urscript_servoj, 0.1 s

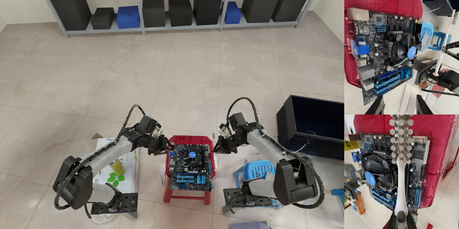R joints 11 74 45 -53 -33 17, 200 -179 559, 1 55 -83, -7 -83 -55, 11. L joints -36 79 51 -34 34 -48, 199 46 597, -2 -69 -72, 5 -72 69, 39. Camera -162 30 1423, 56 0 -83, -4 -100 -2
servoj([0.1896, 1.2988, 0.7908, -0.9285, -0.5743, 0.3017]) # right
rq_move(224) # right
servoj([-0.6351, 1.3786, 0.8952, -0.5875, 0.6006, -0.8334]) # left
rq_move(148) # left

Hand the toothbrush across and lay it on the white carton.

servoj([0.3267, 1.3462, 0.8547, -0.7867, -0.6164, 0.4855]) # right
rq_move(243) # right
servoj([-0.6436, 1.3627, 0.9026, -0.5607, 0.6252, -0.8302]) # left
rq_move(150) # left
